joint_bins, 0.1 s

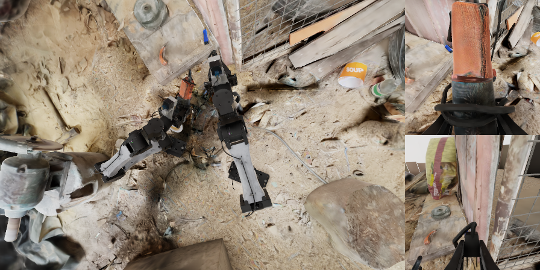R joints 37 80 85 -13 4 0, 368 35 427, 83 54 -15, 54 -84 1, 21. L joints -35 28 43 -44 -18 -12, 206 153 248, 86 -21 -45, -23 -97 2, 52. Camera 158 -122 1091, -5 17 -98, 34 -92 -18

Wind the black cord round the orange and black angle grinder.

131 147 148 129 126 128 0 112 136 130 127 113 117 28
